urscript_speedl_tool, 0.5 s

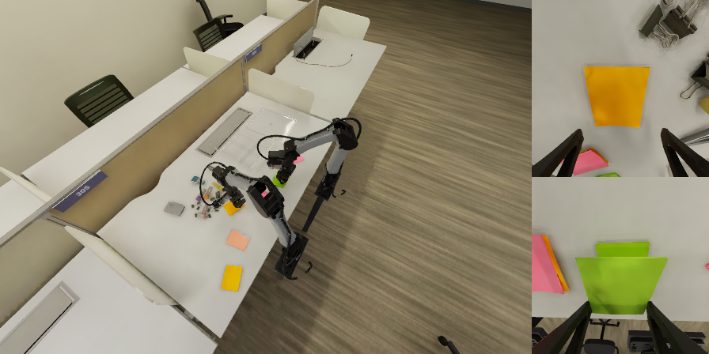R 105 955 604, -2 100 -1, 50 2 86, 70. L -167 969 476, 0 100 0, -61 0 79, 92. Camera 1016, 0 84 54, 100 0 0

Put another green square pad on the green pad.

speedl(in_tool([0.007, 0.003, 0.035, 0.00, 0.00, 0.01]), a=5) # right
rq_move(95) # right
speedl(in_tool([0.008, -0.001, 0.034, 0.01, 0.00, 0.00]), a=5) # left
rq_move(0) # left
